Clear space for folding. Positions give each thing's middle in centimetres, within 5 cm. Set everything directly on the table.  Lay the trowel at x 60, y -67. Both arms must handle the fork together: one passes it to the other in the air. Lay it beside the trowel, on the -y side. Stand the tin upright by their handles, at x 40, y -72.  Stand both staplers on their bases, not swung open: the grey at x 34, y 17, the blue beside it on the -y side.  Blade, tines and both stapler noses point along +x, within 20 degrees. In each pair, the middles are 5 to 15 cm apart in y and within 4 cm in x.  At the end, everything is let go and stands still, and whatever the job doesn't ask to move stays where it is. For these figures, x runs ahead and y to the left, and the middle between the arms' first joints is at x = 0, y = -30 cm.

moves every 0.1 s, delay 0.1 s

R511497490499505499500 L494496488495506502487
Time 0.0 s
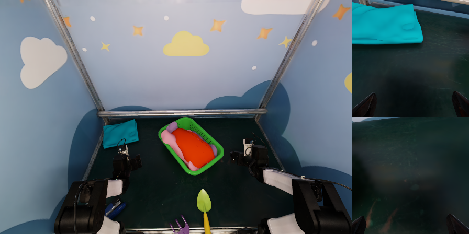C545 R593697368494565576599511498098 L434698364490552585598491517099

R522493481498509499500 L487492476489512505486
R532489473498513498500 L482486467485517507492
R537485471498516497500 L486485463483521508500
R537488470497517497500 L492490462480525508500
R537492468495517498500 L494493459478527507500
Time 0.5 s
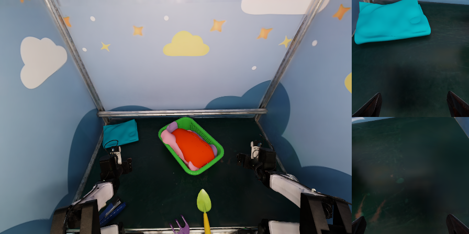C545 R603692360506566575599508485098 L425693354494563578600501507086

R537495466495517498500 L494494456477527506500
R537496466495517498500 L495493455477528506500
R536496465494516498500 L497491454478528505500
R535496466494516499500 L497489453478528505500
R535496466494516499500 L497489452479528505500
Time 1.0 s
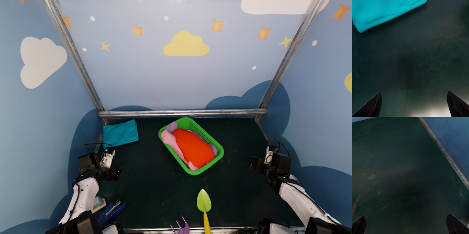C545 R617689350521568570594506466098 L417689341503580560598509483086

R534496466495516499500 L497490451478527504500
R534496467496515498500 L497493451478527503500
R534496468496515498500 L495494450477526503500
R534498468496514498500 L493497449478525505500
R533500468496514499500 L491498449478525506500
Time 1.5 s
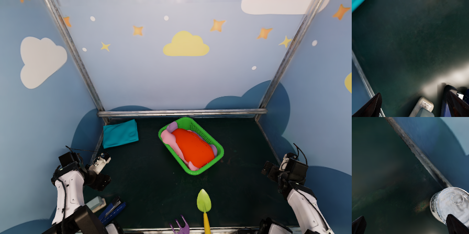C545 R632688336537571560583503444098 L410684325508593536588510453086

R533499469496514499500 L490502449478524507500
R531499471497513499500 L488504450479524508500
R520497482498507499500 L494503463484518505500
R513495490500504498500 L494503466485517505500
R507495496 L494503468486515504500
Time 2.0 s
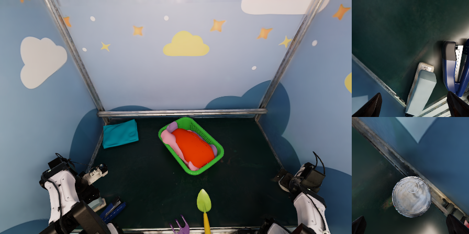C545 R643689325547574549572501431098 L404685312503599516574509433086

R506494498501501499500 L492504468487514504500
R505494499 L497503474489510502500
R503494501 L501504476490509500500
R503494501 L503505477491508499500
R503494501 L503506476491507499500
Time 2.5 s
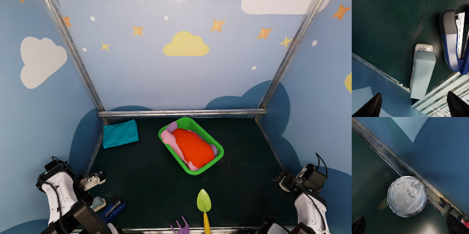C545 R644689324547574548571500430098 L399686305495600506564508423086

R503494501 L504505478492506499500
R502494502 L504503481493506499500
R502494503 L504502482493505500500
R502494502 L503502483494505500500
R502495502 L503502483494504500500
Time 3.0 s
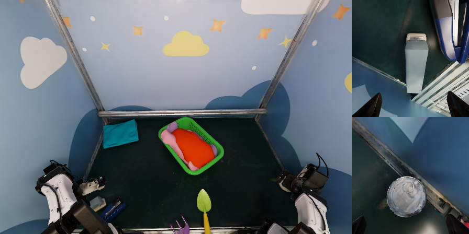C545 R645689324547573549571500430098 L398688300492600499558503418086

R501498501 L504501486496503499500
L506500489497502498500
L507500491497501497500
L508500492497500497500
L508500492498500497500
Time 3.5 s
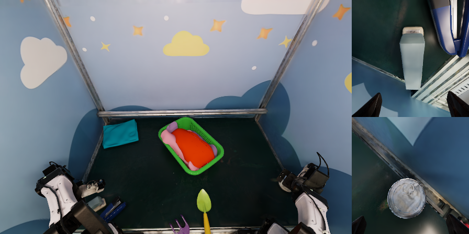C545 R645688325548573549571500430098 L397688299490599497555503417086

L509501492498500496500
L509501492498500496500
L508501494498500497500
L506500496
L504500498
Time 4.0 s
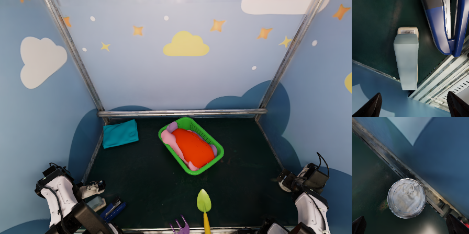C545 R645688325548573549571500430098 L398688297492600495556500417086

L502500500
hold
hold
hold
R504514504500502499500 L496515502500500499495
R509527508500503499500 L493529503500500499495
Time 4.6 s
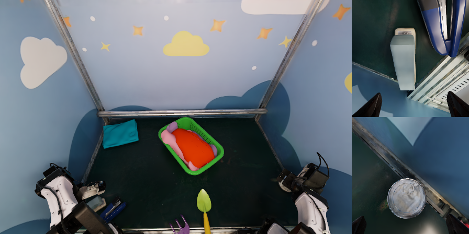C545 R645688325548573549571500430098 L399688297493600494556499417084

R511539511500505500500 L489540504
R509537508500505500500 L486535506
R510525509502505498500 L483529509503500503500
R511514509503505496500 L482524510504500504500
R509513508503504496500 L484524508504500503500
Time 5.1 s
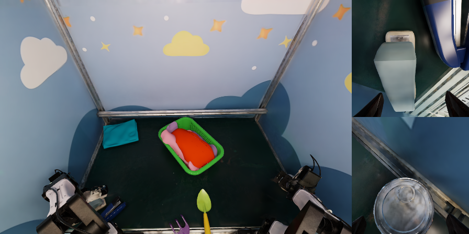C545 R648700327547575546569500428098 L398701296496600492556496417082

R505515505502504497500 L486521507503500503500
R503514502501503498500 L488518507503500502500
R502512501500503499500 L489514507502500502500
R501511501500503499500 L491513505
R500512500 L492512504
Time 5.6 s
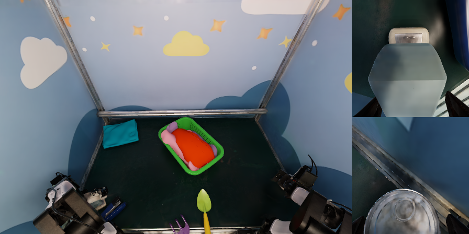C545 R651704330551573546567500426098 L395708297494600494556498417082

R500512500 L493512503
R499513498 L493512503
R498512498 L494510502
R497510497 L495507502
R497508496 L495505502
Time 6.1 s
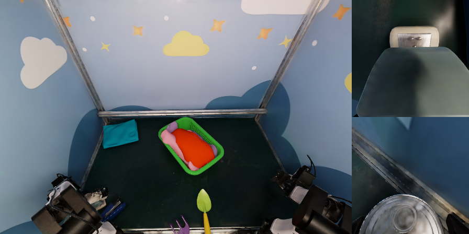C545 R652706331551573546567500425098 L394710297494600494556499417082

R497508496 L496504502
R496508496 L497504501
R496509495 L497504501
R496508496 L497503501
R497505497499502500460 L498502501500500500460
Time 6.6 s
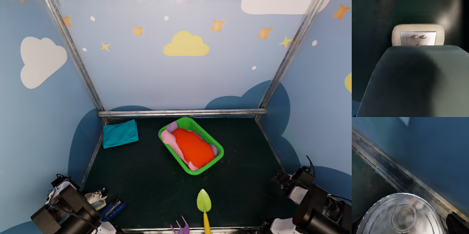C545 R652707331552573545566500425098 L393711298494600494556499417082

R499501499500501500460 L499501501501500500460
R500499500500501500460 L499500501501500500460
R501499500500500500460 L499500502501500501460
R501499500500500500460 L499500502501500501460
R501499500500500500460 L499500502501500501460
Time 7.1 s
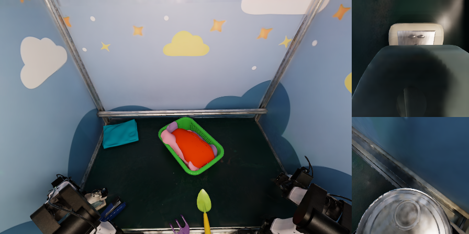C545 R651708330552573544565500424073 L393712297494600494556499417044

L499500502
L499500502
L499500502
L499500502
L499500502
L499500502
L499500502
L499500502
R491479506500497500490 L500478511501495501490
R482459511500494500490 L502456521501490501490
R474458522501491499490 L502454535501482501490
R474464532502490498490 L502460545502477502490
R480484524500493500490 L505477532500478501490
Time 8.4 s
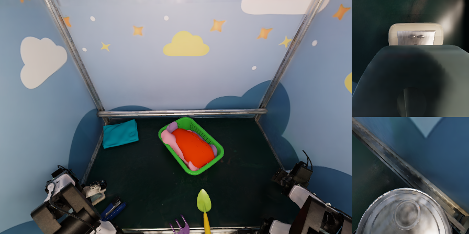C545 R645699335548573549571499430073 L393703305493600495562500422044

R480496522499493501490 L509491527498475498490
R481497526500493500490 L509494530498473499490
R487493526502495499490 L503492528499478501490
R486489534505493498490 L501490536501477503490
R486486537506493497490 L501490538501474503490
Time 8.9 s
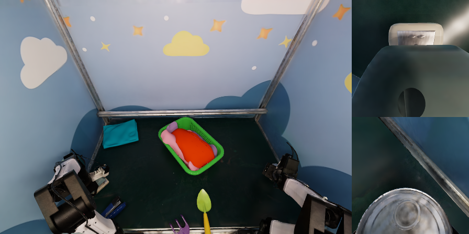C545 R634700343539577551580499441073 L395702319497600492580498440044

R489487533506494497490 L501490531501478502490
R486485537507493497490 L503491535501477502490
R485483541508492497490 L504490536500475502490
R488483538508494497490 L502490531500479502490
R486484541509493497490 L504491536501478502490
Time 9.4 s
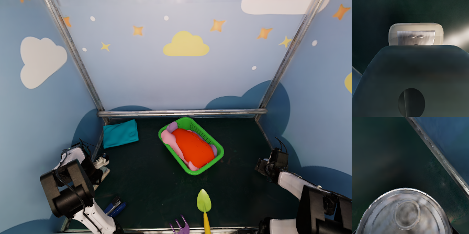C545 R626701351533578553587497450073 L395703331498600491592498461044

R485485541509492498490 L505491536500476502490
R488486536509494498490 L504491530500480502490
R488488536509494498490 L505494530501481502490
R488491535509494498490 L505496526500480501490
R491491531509495498490 L503495521500484501490
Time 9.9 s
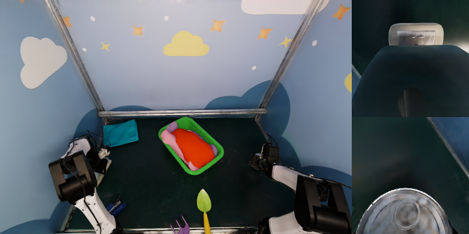C545 R620703360527578556591498459073 L397704343500600491599499483044

R494496528509496498490 L502498521501486502490
R497497524510497499490 L504499517501489502490
R497500524509497499490 L503499519501490502490
R496497521509497499490 L502498517501492502490
R496494518509497499490 L500498513502494502490
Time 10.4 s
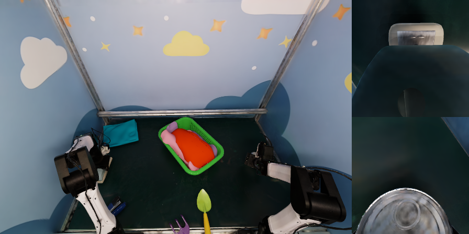C545 R618707364526578557592498462073 L397708348502599489600498497044

R497494514507497499490 L499497510502496503490
R497496512507498499490 L499498508502498503490
R497496511506498499490 L499500507502499502490
R497498510506498499490 L500502506
R497499508505498499490 L501504504
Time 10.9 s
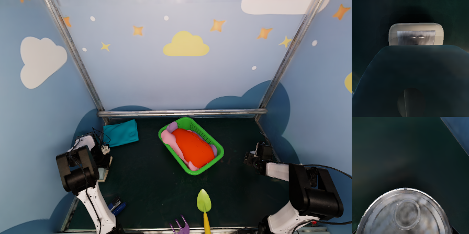C545 R617708366526576560593499462073 L397710350501600491600499501044

R497499507504498499490 L502503502
R497499506504498500490 L502501501
R497499505503498500490 L502498502
R497499505503498500490 L502498502
R497499505503498500490 L502498502
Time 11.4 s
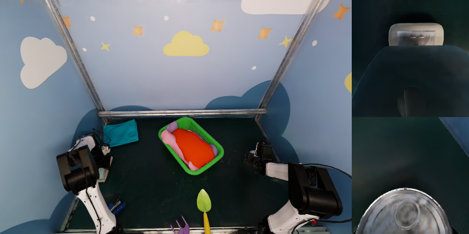C545 R617708367526575561593499462073 L397712351501600491600499501044

R497499504503498500490 L502498501
R497498503 L502498502
R498498502 L501498501
R498498502 L501498501
R500498502 L499498499
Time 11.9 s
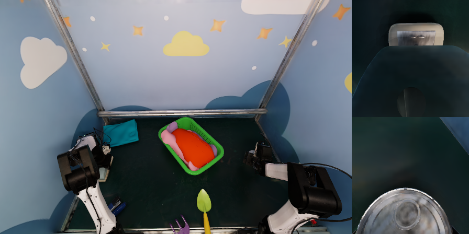C545 R617708368525574563593500464073 L398712351501600492600499501044

R501498501 L498498499
R501498501 L498498499
R501498501 L498498499
L498498499
L499499499
L499499499
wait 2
R501499500500501500527 L500499500500500501528
R501499500500501499527 L500499500500500501528
R501499500500501500524 L500499500500500500525
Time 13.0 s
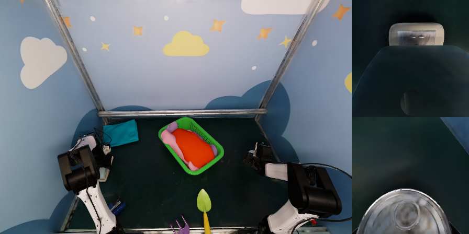C545 R616707369524573564593500464086 L398712351500600491600500501058

R501502497
R500504496
R500504496
R500503496
R496482489 L501475500
R492460483 L502450500501501500500
R480448472497498500487 L508433487505506500529
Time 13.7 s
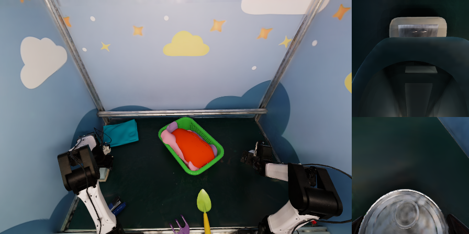C545 R616705367525573563593500464098 L398710350500599489600500501070

R471449463496497500487 L514426473508512501529
R466475456491496500492 L519445458508516499515
R467498453487497501500 L522471453506518498500
R472511455485498500500 L519492456504518496500
R473515454486499500500 L517503460504518496500
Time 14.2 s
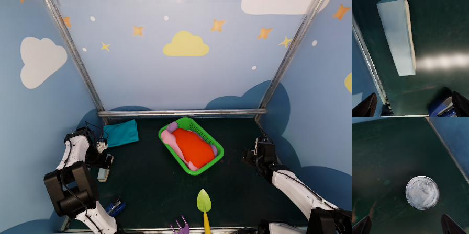C545 R604684358521571567596499471086 L404686339497600500599503488099

R474513453487499499500 L514503466508519496500
R476511455488500499500 L514502469510519497500
R477510456489500499500 L514504470511519497500
R478512455488501499500 L515507471511520496500
R479513456489501499500 L515510471510520495500
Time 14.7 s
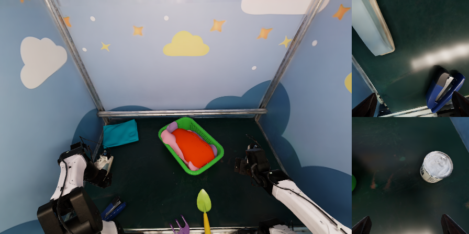C545 R590683344516576563598497479086 L411687321502600506595500469099

R480515456489502499500 L516510471510520495500
R481515457490502499500 L517510470510521495500
R483515459490502498500 L517509471510521495500
R484514459491503498500 L516508474509519495500
R485513460492503498500 L517508476507518495500
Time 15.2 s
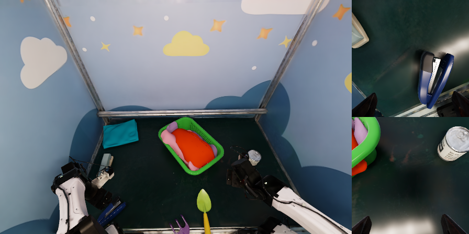C545 R576685330510581557599497486086 L416690307508598515587501451099

R484511461493504498500 L517509477506518494500
R492508470495505498500 L515507484505515494500
R491507472495505497500 L511505492504511495500
R488505472495505497500 L509504499503508496500
R482505468495503497500 L507504501502505496500
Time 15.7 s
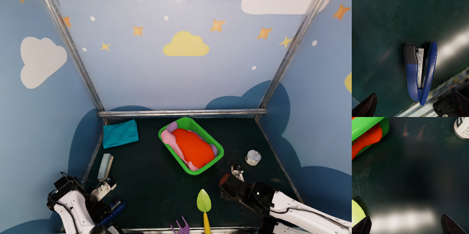C545 R566689317507585552600497491086 L420691299512597519579502439099

R490504475496504497500 L506504501502503496500
R492504475497505497500 L505503501501502496500
R489504474497504497500 L505503501501501496500
R483505469497502497500 L504503501501501497500
R490504477497503497500 L503503501
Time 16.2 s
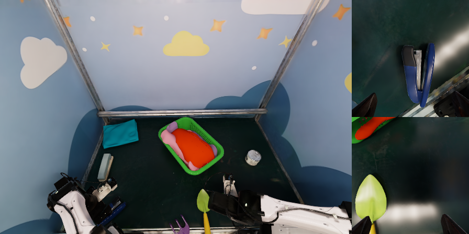C545 R554690304503588547600498496086 L421691299515597520577501437099

R491505477497503497500 L502502500
R488505474496503496500
R482507468495500496500
R488506474496501496500
R492506477496502496500
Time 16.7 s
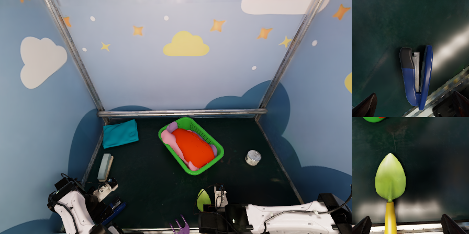C545 R545691295501589545600500498086 L422692299516597520577500436099

R494506479496502496500
R493506479496501495500
R496506481496501495500
R499506485497501494500
R501505488497501494500
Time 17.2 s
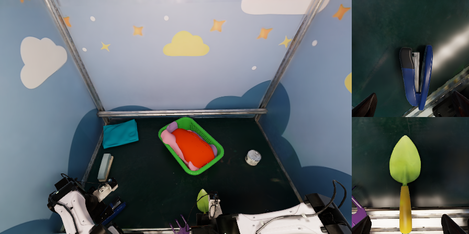C545 R537692287498591542600502500086 L422692299517597520577500436099

R503505490498501494500
R506505492498501494500
R506505493498500494500
R506505493498500493500
R504505493498500493500
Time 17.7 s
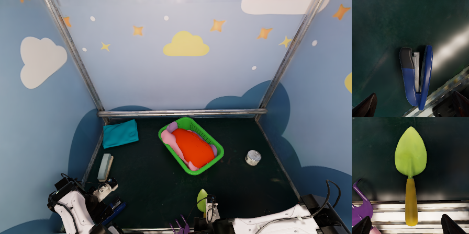C545 R535693284497591541600503500086 L422692299517597520577500436099

R504505493499500493500
R507505495499500493500
R509504497499500494500
R511504498499501494500
R511504499499501494500
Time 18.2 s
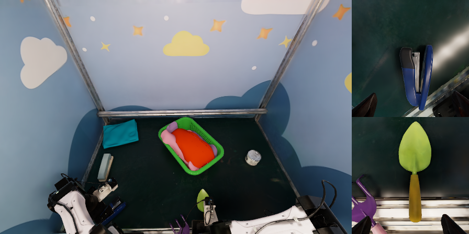C545 R533693282497592540600503501086 L422692299516597520577500436099

R511503499500501494500
R511503499500500494500
R510503499500500494500
R508503500500500495500
R507502500500500496500
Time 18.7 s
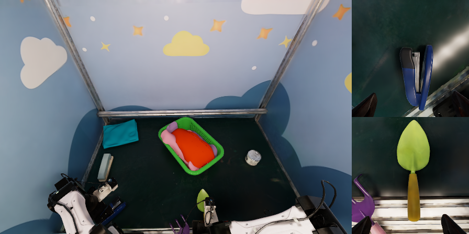C545 R534694281499592540600501500086 L422692299516597520577500436099

R504501500
R502500500
hold
hold
hold
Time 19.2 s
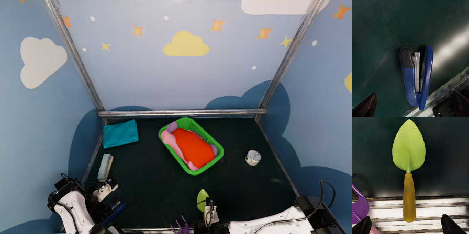C545 R535694281502592540600498500086 L422692299516597520577500436099

hold
R501515501502500500475 L500515501
R502528501505500500475 L500528501
R504537502506500500487 L500535502500499500500
R502535504507500501500 L497531505
R496522506507500504500 L494519508502499503500
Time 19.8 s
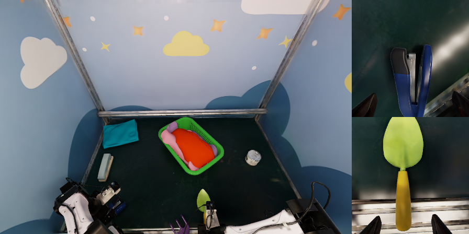C545 R538702280505591541600494501061 L423701298519596518577497437099

R493514506507500506500 L493515508502499503500
R494511506506500505500 L495513508502499503500
R497511507506500504500 L497514505
R499510507506500502500 L498512504
R500509507506500502500 L497510504
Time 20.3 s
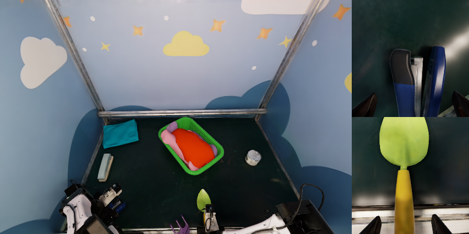C545 R537708280503590544600496501061 L422708299517597520578499438099

R500508506505500502500 L497509504
R501507506505500502500 L498509504
R501507506505500501500 L499509503
R500506506505500501500 L499507503
R501504507505500501500 L499504503
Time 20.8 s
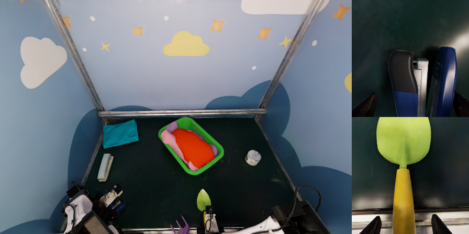C545 R537711280502589545600497500061 L422711299517597520579499438099

R501502507505500501500 L499502503
R502501507505500501500 L500501502
R502501507504499501500
R502501506504499501500
R501500505503499501500
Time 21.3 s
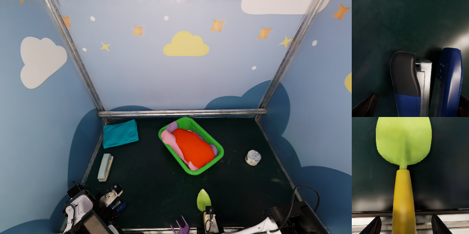C545 R537712281502588547600497500061 L422712300516597521579500438099

R499499504502500501460 L500500500500500500460
R499498502501500501460 L500500500500500500460
R500499501501500500460 L500500500500500500460
R500499501500500500474 L498500501500500501460
R500499501500500500474 L498500501500500501460
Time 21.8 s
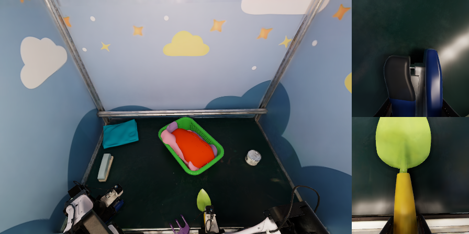C545 R537712282501587548600498500027 L422712300517597520579499438050

R500499501500500500475 L498500501500500501460
L498500501500500501460
hold
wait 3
R506476504502501500490 L507479502500503500490
R512453509504503500490 L514458503500506501490
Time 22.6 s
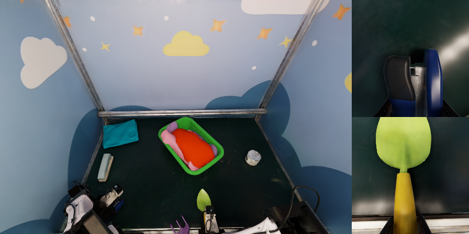C545 R537712282501587549600498500027 L422712300516597520578499438050

R520449518506505500490 L526457505501510500490
R525456526508507500490 L534465507501511499490
R533471533510509497490 L543481502498511496490
R528483526508507495490 L534489498496506496490
R529488526508506496490 L531491503498504498490
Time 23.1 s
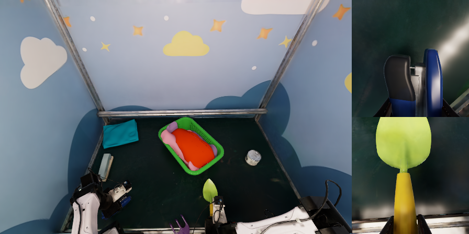C545 R543696289501584554600503494027 L434702303518597518565502424050

R529488528509506497490 L532492507500505499490
R533487534510507498490 L539493511501509499490
R525488527508505498490 L528494510502504499490
R523488527509505498490 L527494513503503499490
R524488529509504497490 L530495515503504499490
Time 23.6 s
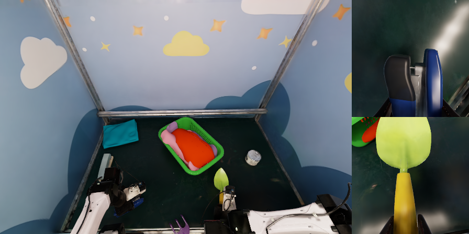C545 R553692300506579561599504484027 L448702304521597511552498415050

R529487534510506498490 L538495517503509499490
R521488527508504498490 L530494516503505499490
R517489528507502499490 L530491521505504499490
R516491531507501498490 L534490524506506498490
R520491537507501499490 L542490525506509498490
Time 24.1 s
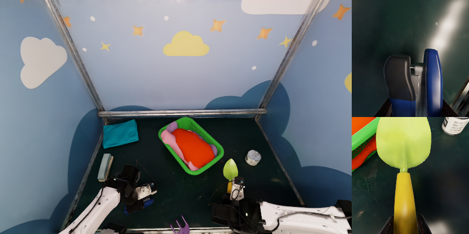C545 R564688311514573567597504475027 L460704305521598505540496408050

R512491531506499500490 L535491523506507497490
R506492534504496500490 L531495522507505497490
R503494538503494500490 L529501521506505496490
R504496544501494501490 L532505520505507497490
R496497535500491503490 L528502520506505496490
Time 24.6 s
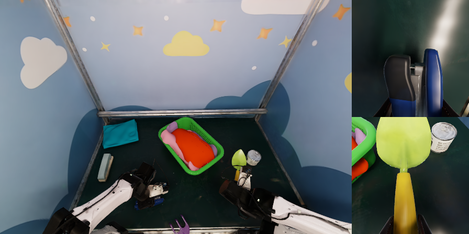C545 R577686325522570568595501468027 L472708308521598501526495404050

R490496538500489505490 L521501520507502495490
R489497542500488506490 L514502519507500495490
R494497549500489507490 L509507515506499496490
R489494543502488507490 L506507510504500497490
R486488546504487508490 L504503507503500498490
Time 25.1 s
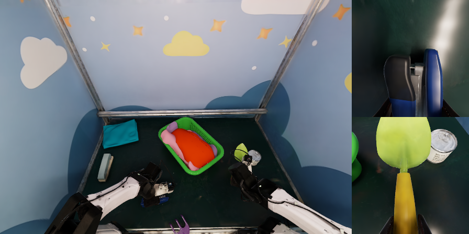C545 R583689335523574563595497469027 L476711312523597504524498403050

R486483552506487509490 L505498507503500498490
R491481560506489510490 L504498506502500498490
R489479554508490510490 L504497505
R488479555508489509490 L503497505
R491480557508489509490 L503497505
